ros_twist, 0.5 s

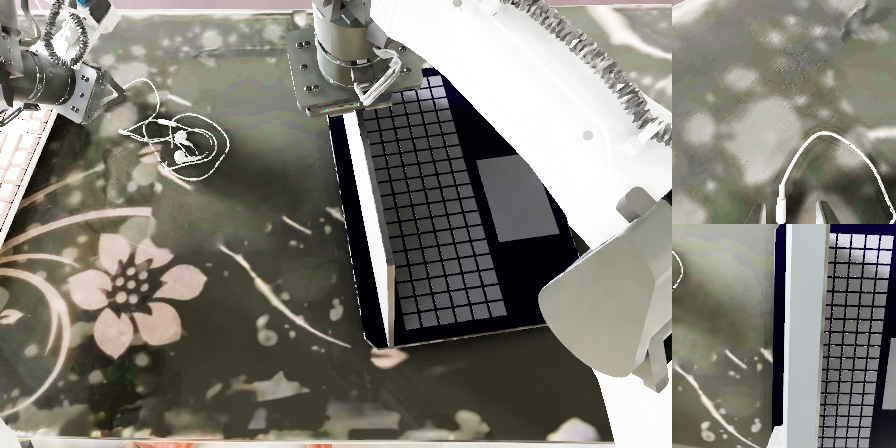R 367 -11 203, 28 2 -96, 19 -98 4, 6. L 522 307 30, 51 -32 -80, -52 -85 1, 27. Camera -13 -15 691, 45 3 -89, 1 -100 -3

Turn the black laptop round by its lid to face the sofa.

right_twist: {linear: {x: -0.011, y: 0.002, z: 0.009}, angular: {x: -0.05, y: 0.00, z: 0.21}}
right_gripper: {position: 0.000}
left_twist: {linear: {x: 0.000, y: 0.000, z: 0.000}, angular: {x: 0.00, y: 0.00, z: 0.00}}
left_gripper: {position: 0.028}
